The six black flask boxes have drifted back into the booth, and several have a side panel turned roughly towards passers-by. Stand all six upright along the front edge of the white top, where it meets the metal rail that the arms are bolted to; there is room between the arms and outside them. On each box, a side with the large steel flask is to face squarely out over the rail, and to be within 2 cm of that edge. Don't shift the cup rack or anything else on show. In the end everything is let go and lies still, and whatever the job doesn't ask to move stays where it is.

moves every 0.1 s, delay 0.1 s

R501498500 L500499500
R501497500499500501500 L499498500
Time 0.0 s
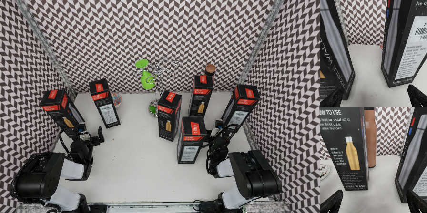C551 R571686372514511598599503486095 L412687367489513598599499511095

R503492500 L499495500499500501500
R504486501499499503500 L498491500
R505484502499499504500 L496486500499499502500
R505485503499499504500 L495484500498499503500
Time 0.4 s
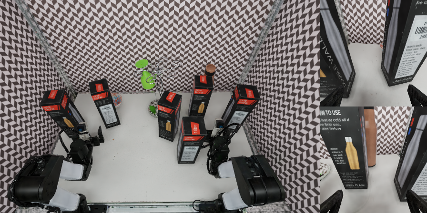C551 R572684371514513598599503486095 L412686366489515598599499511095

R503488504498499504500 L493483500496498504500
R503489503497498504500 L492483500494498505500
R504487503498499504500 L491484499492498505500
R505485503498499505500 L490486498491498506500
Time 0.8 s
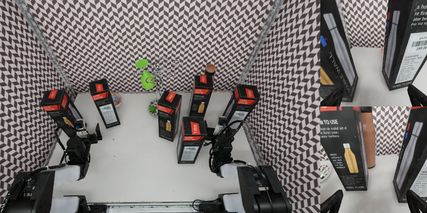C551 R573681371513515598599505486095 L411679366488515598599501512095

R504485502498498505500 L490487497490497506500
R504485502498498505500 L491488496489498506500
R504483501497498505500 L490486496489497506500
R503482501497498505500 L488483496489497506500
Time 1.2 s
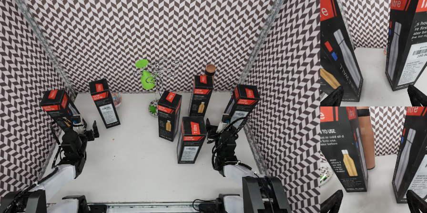C551 R575677371512517598599508486095 L409672366486520597599506513095

R504480500497498506500 L487481495489497506500
R504479499496498506500 L486479495488497506500
R505477498495498507500 L486477494488497507500
R505474497494497507500 L486475494488497507500
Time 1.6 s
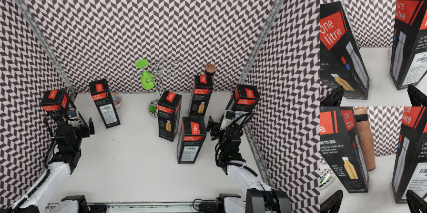C551 R577672371510521597598512487095 L406664366483526595598511515095

R505472494493496508500 L485474493487497507500
R504471492492496509500 L484473492486497507500
R501469488490495510500 L483470492486497507500
R498468485489494511500 L482470493485498508500
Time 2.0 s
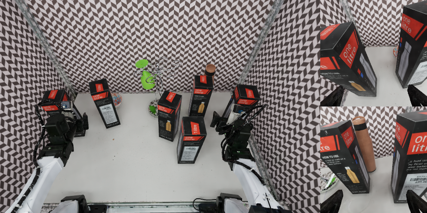C551 R579661370508525596598517488095 L402653365479534592597518516095

R493466481488494512500 L481474496484498508500
R488468478487493512500 L481478499483498507500
R478472474486493512500 L483484502484499506500
R472477472485494511500 L483487505485499506500
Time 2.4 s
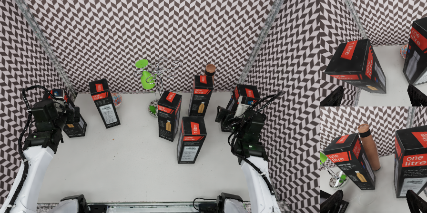C551 R578648366501533594597524491095 L397641366474542587595525516095

R472484473487495510500 L486492504487500505500
R467489473488495509500 L487494507489500505500
R466491472488496508500 L487494509490500505500
R463489472489496507500 L486491512491500504500
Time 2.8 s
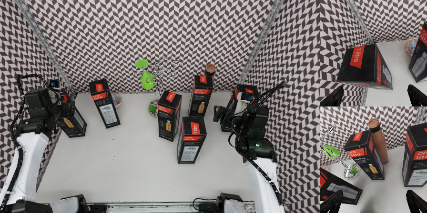C551 R569642359491543590595532494095 L393637370472550582594531513095

R477488478492499505500 L488493508494500504500
R479490477492501504500 L487494508494500504500
R477493476492501504500 L487495509494501504500
R470491474492499504500 L485491514494501504500
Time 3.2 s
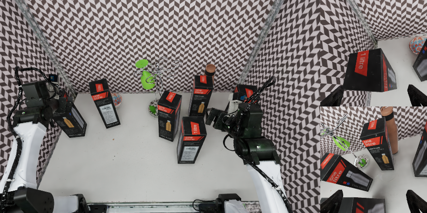C551 R558639352483551585593536498095 L389635373471554579593534511095

R480491479494501504500 L488493511495501503500
R487491482495502503500 L491496507496501503500
R489493485495503503500 L493497505496501502500
R488493486495501502500 L492497506497500502500
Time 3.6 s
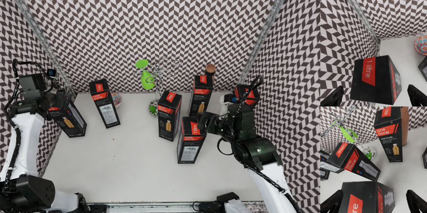C551 R548637346477555580592539500095 L386633377469557576592537510095

R489493488496501502500 L492496506497500502500
R494494491497503502500 L493498505497500502500
R495495492498503501500 L494497504
R499494495499503501500 L495497502
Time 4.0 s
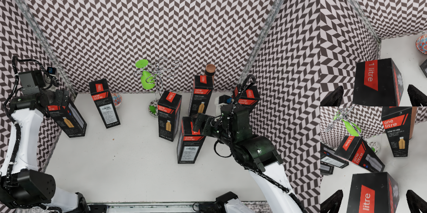C551 R543637342474559576591540500095 L385633379469559575592538508095

R499493496 L495497502
R499492496500502501500 L495497502
R496492495 L495497504
R496492495500501501500 L494497504499500501500
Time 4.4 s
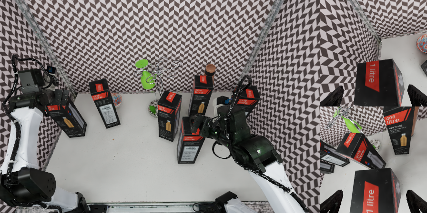C551 R541637341473560575591541500095 L384633380469559574592538508095

R498492496 L495497503
R502492498 L496497502
R503493499501503501500 L497498501
R503493500501503501500 L497498501
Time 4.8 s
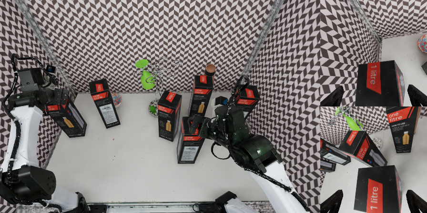C551 R540636339472561574591541500095 L383633380468560574592539508095

R503493500 L497497501
R503493500 L497498501
R502494500 L498499501
R502496500
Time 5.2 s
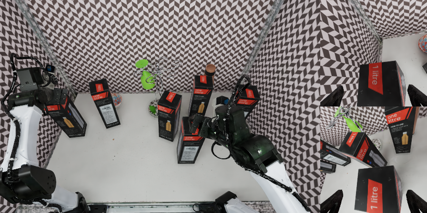C551 R540635340473561575591542498095 L383632380468560574592539508095

R501498500
hold
hold
hold
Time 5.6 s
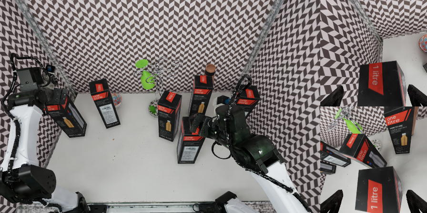C551 R540635340474560575591542498095 L382632381468560573592539508095

R497501502502499501500 L500499502502500501500
R494502505504499502500 L501499503504500502500
R494508508504499502500 L501505507504500502500
R496515512503499501500 L501511510503500501500
R498518512501501501500 L501512508
R498518510501501500500 L500512507503501501500
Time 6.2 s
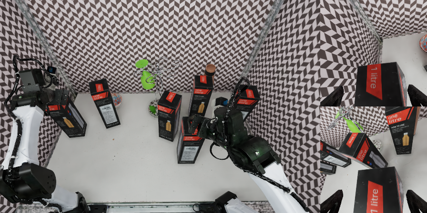C551 R539638341473559576590543499095 L382635382468559574591540508095

R496513507501501500500 L499513504502501499500
R496510505501502499500 L498510502501502498500
R494505504501502498500 L494503500502502497500
R491505504501501497500 L491502500502501495500
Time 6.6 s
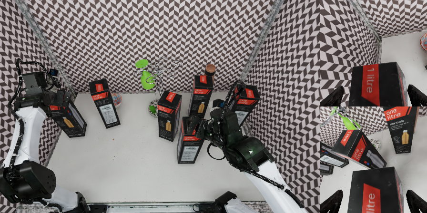C551 R539641342475560576591541498095 L381639383468560573592539508095

R493507504500501495500 L494503500502501493500
R495506504501501493500 L498504501502501492500
R498505503501502492500 L500505502502501490500
R500504503501502490500 L500505502502500489500
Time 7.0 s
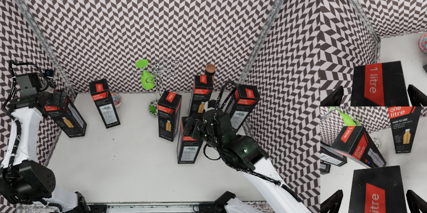C551 R536643342477561576593537498095 L379639382473561575594534507095

R502504503501502489500 L500505501502500487500
R503504503501502487500 L500505500502499486500
R503504502501502486500 L500505500502499485500
R503504501500501484500 L501505500502499485500
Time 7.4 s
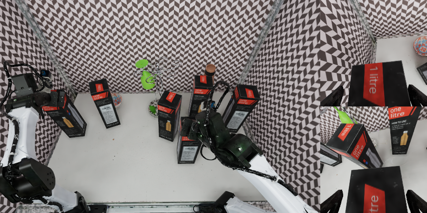C551 R535644342483563576596528498095 L378640382479562576597524507095

R504505501500501483500 L502505501502500484500
R505507501500501482500 L502505502502500483500
R503507502501500483500 L501506503503500484500
R501507503501499483500 L500506504504499484500
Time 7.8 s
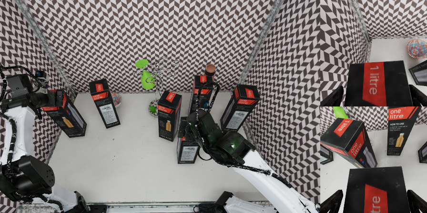C551 R535646342492564576599515498095 L377642383487563577599511508095

R502511503501499486500 L502510504504499488500
R504514503501499490500 L504514504503499491500
R504516502501499493500 L505517504502499494500
R504516502501499495500 L504513503502499496500
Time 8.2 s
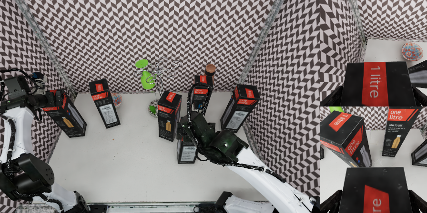C551 R535648343499564577600504498095 L377645383493562578600500509095

R503512501501499497500 L503509501502499498500
R503509501 L503507500
R504510500 L503508498501499500500
R504512500500500498500 L503507497500499500500
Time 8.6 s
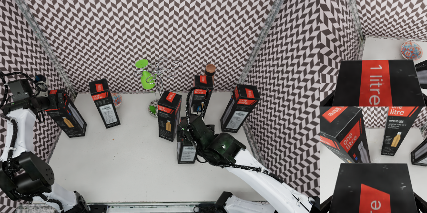C551 R536652343499564576600502499095 L378649384495563578600497508095

R503512500 L503506496
R502510500 L503503496
R502508501 L503502496
R503505501 L502499497
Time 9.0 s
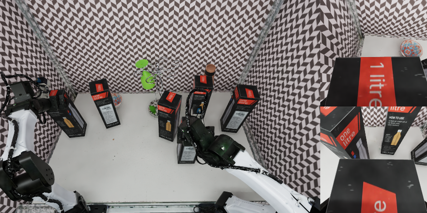C551 R536654342500565576600501499095 L378651383496564577600496508095

R503504501 L502498497
R502505501 L502498497
R502505500 L502497498
R501504500 L501497499
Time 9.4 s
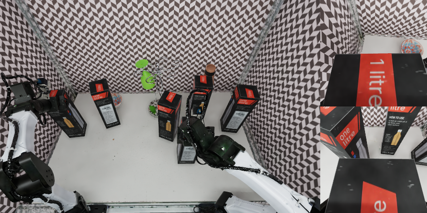C551 R536654342500565576600501499095 L378652383495563577600497509095

L500497500
L501497501
L501497501
L501498501
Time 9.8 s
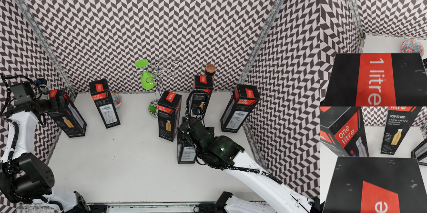C551 R536655342500565576600501500095 L378652382494563577600497510095

L501498501
L500498501
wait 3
R501500500499500500473 L500499500500500500473
R500500500499500500473 L500499500500500500473
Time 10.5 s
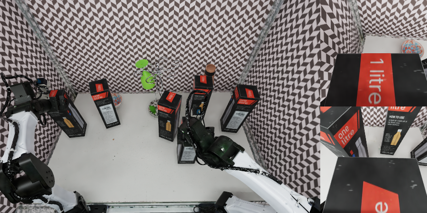C551 R536655342500564577600500500092 L378651383494563578599497510092

R500501500499500500479 L500500500499500500479
R500501500499500500479 L500500500499500500480
R500501500499500500480 L500500500499500500480
R500494500 L500493500
R500487500 L500486500
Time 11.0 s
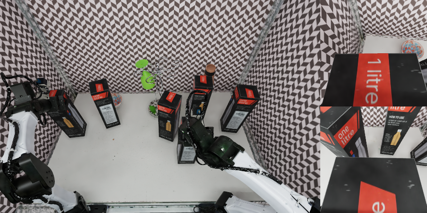C551 R536655342500564577600500500089 L378651382494563578599497510089

R500479500 L500478500
R500471500 L500471503
R500473501502500502490 L499473506504501501490
R499475503505501504490 L499476508506501502490
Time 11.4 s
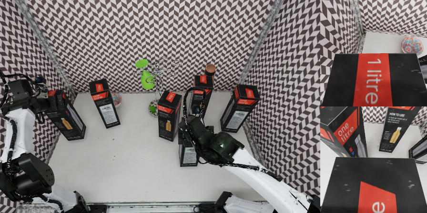C551 R537654341502568573600496501089 L378649380494567574599497511089

R498479505506501505490 L499482508506501502490
R498480505506501505490 L499485508506501502490
R497479506507501505490 L499483509506502502490
R497479507507501506490 L499483510507502502490
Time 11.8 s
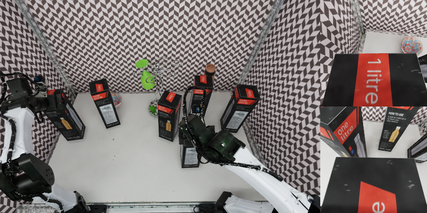C551 R537653340503569572600495501089 L378648380494568573599497512089

R497480507507501505490 L499483510507502502490
R497484506506501504490 L500486508506502502490
R498489505505501503490 L500489507505502501490
R499493503503501502490 L501492506504502501490
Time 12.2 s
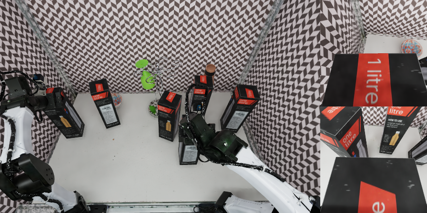C551 R537649341501567574600499500089 L378645381493566575599498511089

R500495502 L501495504
R501497501 L500498502
R501497501
hold
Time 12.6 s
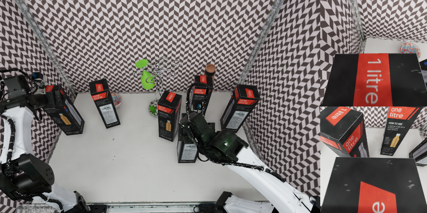C551 R536648342500566575600500500089 L378643382494563577599498510089

hold
hold
hold
hold
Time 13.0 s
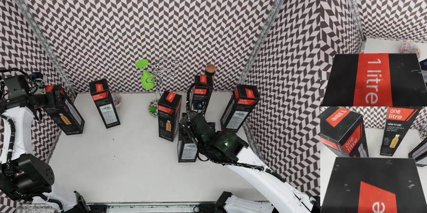C551 R536648342500565576600500500089 L378643383494563577599498510089

hold
R499501499500499500490 L504501498500501500490
R498500498500497500490 L508500496500503500490
R496500494500494500490 L518500490500506500490
R493501491500490500490 L528501483500510500490
R490502489500487500490 L540500476500513500490
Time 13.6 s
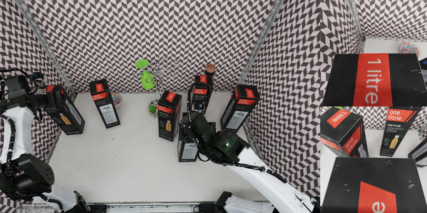C551 R537647342500564577600500501089 L379644382495563577600498507089

R487506487499484500490 L547496470501515500490
R483511487497483499490 L546493470501515500490
R480514485496481499490 L545496468500516499490
R479514484496479499490 L545501468499516499490
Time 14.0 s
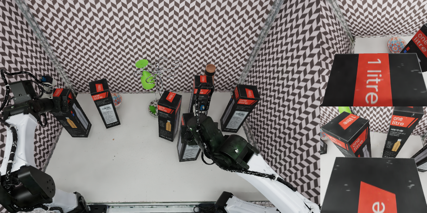C551 R536644339492562578599500510089 L391643377505562579600499494089

R478514483496478499490 L546506466497516499490
R481512486497482500490 L537508472496513498490
R479511486497482500490 L537507471496513498490
R478511486497481500490 L538507469497514499490
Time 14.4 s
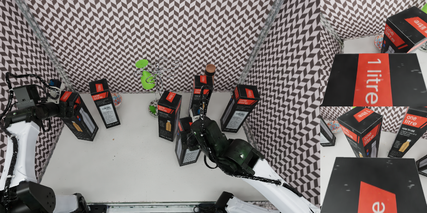C551 R534645335482563576597499524089 L402642370516561578598500480089

R477511483497479500490 L543509465496516499490
R480511486497482501490 L536508469496513498490
R479511485497481501490 L536508468496513498490
R477510484497480501490 L537509467496514498490
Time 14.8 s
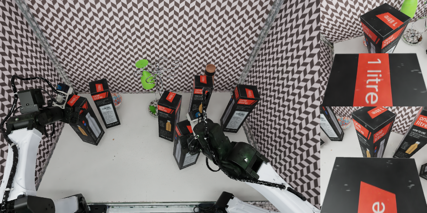C551 R531645332474563573594498535089 L413641364525560575594501467089

R476510482497478501490 L542511463495516498490
R478509485497481501490 L535510468495513498490
R478509484498480501490 L534510468495514498490
R477510483498480501490 L535511466495514498490
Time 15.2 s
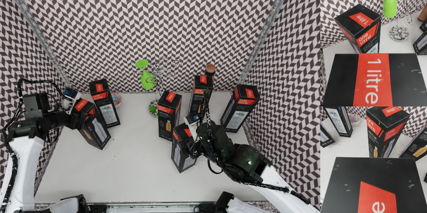C551 R529645328465563569588498547089 L423641357535560572589502455089

R476510480497478502490 L540513462495516498490
R477509483497481502490 L533512467495513498490
R477508482497480502490 L532511465494514498490
R476508481497479502490 L532511465494515498490
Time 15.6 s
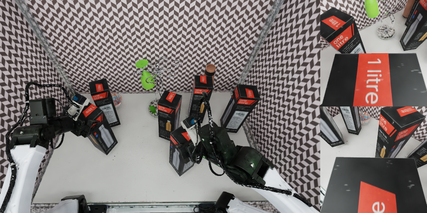C551 R526646325457564564582497557089 L433641350544560567582503443089

R475508478497476502490 L537513461494517499490
R478508481497480502490 L529513467494514498490
R478509479497479502490 L528513465494514498490
R478509478497478502490 L528513464494515499490
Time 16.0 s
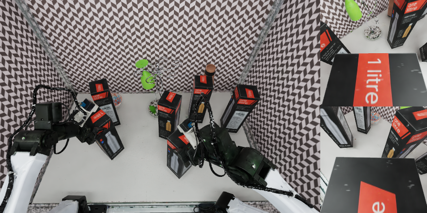C551 R523646322449563558574497567089 L443640343554560560573503432089

R477509476497476502490 L532514461494517500490
R475508473497474502490 L535513457493518500490
R474508472496473502490 L533513456493518500490
R475509472496474502490 L529514459493517500490
